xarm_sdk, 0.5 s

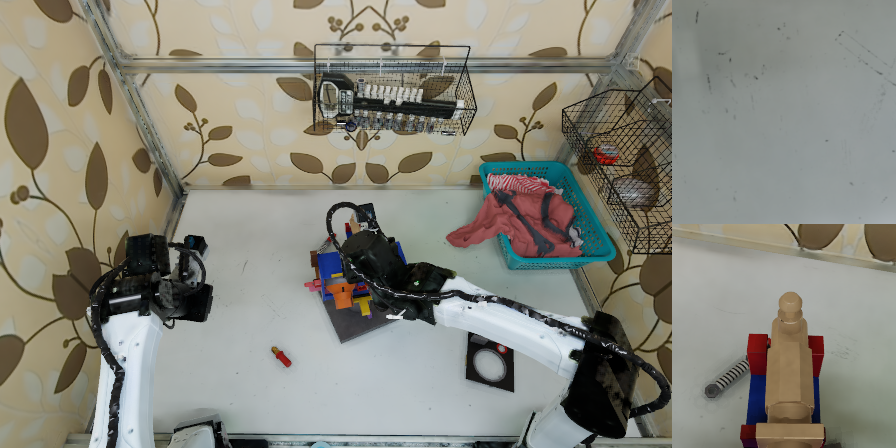R 352 16 242, 85 19 -49, 22 -98 1, 64. L 242 333 213, 46 -6 -89, -14 -99 -1, 18. Camera -120 54 893, 63 2 -78, 1 -100 -2
right.set_servo_cartesian([352.1, 15.7, 242.4, 179.2, -60.6, 13.4])
right.set_gripper_position(577)
left.set_servo_cartesian([242.0, 333.0, 213.0, -179.6, -27.6, -8.5])
left.set_gripper_position(164)

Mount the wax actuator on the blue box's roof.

right.set_servo_cartesian([356.5, 19.1, 249.8, 181.0, -61.2, 11.8])
right.set_gripper_position(211)
left.set_servo_cartesian([241.8, 333.0, 212.8, -179.6, -27.5, -8.5])
left.set_gripper_position(157)
